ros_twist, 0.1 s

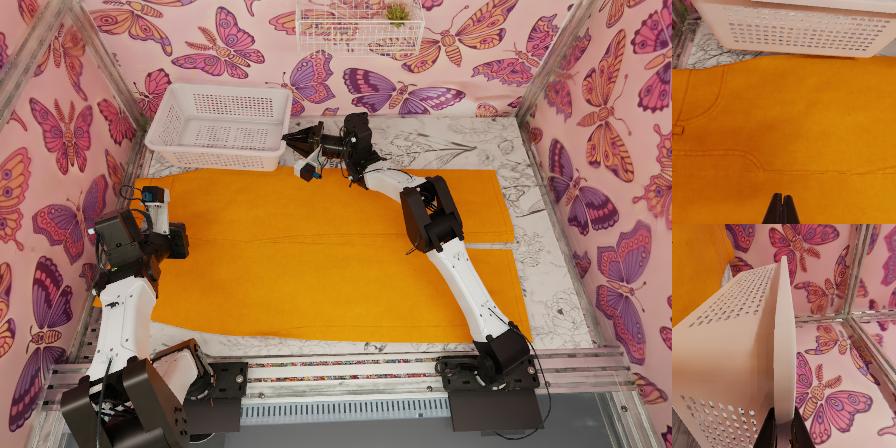R 551 126 129, 20 98 2, 7 -4 100, 10. L 295 356 135, 78 -9 -61, -7 -100 6, 0. Camera -126 35 871, 50 -3 -87, -3 -100 1

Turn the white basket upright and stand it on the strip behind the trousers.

right_twist: {linear: {x: 0.000, y: 0.000, z: 0.000}, angular: {x: 0.00, y: 0.00, z: 0.00}}
right_gripper: {position: 0.001}
left_twist: {linear: {x: 0.000, y: 0.000, z: 0.000}, angular: {x: 0.00, y: 0.00, z: 0.00}}
left_gripper: {position: 0.000}
